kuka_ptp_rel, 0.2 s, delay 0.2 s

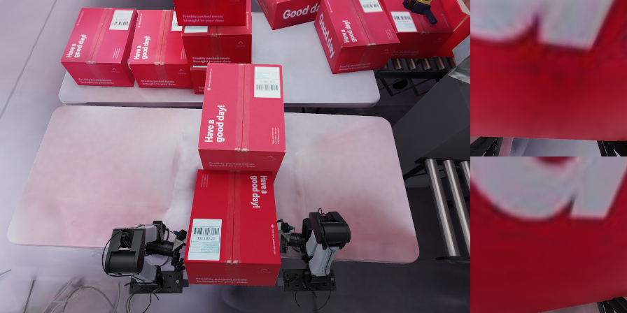R joints 1 114 1 72 -74 -25, 173 -142 47, 18 97 -18, 94 -22 -26, 94. L joints 0 96 21 -49 73 95, 100 148 70, -17 -95 -25, -88 3 48, 95. Camera -17 0 1248, 42 -1 -91, -1 -100 1

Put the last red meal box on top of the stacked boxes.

R: PTP_REL {A1 0.02, A2 -0.12, A3 -0.16, A4 0.19, A5 0.04, A6 0.09}
R: GRIP(94.3)
L: PTP_REL {A1 -0.36, A2 -2.61, A3 -2.21, A4 9.42, A5 -0.02, A6 -8.16}
L: GRIP(94.6)
